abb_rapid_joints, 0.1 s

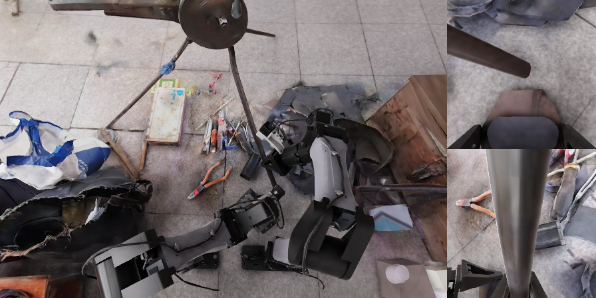R joints -14 90 66 -69 -34 -61, 275 -101 118, 10 57 -81, 73 -60 -33, 17. L joints -63 70 22 -3 -9 -12, 157 -105 26, 42 -47 -78, -75 -66 0, 78. Camera 19 24 823, 39 1 -92, 3 -100 0
T_ROB_R: MoveAbsJ [-14.0,89.9,66.2,-68.8,-34.4,-60.5], vmax, fine, tool0;
T_ROB_R: g_MoveTo 17.0;
T_ROB_L: MoveAbsJ [-62.9,69.9,21.8,-3.5,-8.5,-11.7], vmax, fine, tool0;
T_ROB_L: g_MoveTo 78.4;

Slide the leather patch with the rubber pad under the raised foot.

T_ROB_R: MoveAbsJ [-14.7,88.4,67.8,-70.8,-38.3,-60.4], vmax, fine, tool0;
T_ROB_R: g_MoveTo 0.0;
T_ROB_L: MoveAbsJ [-61.4,78.3,24.7,2.1,-7.7,-10.7], vmax, fine, tool0;
T_ROB_L: g_MoveTo 65.4;
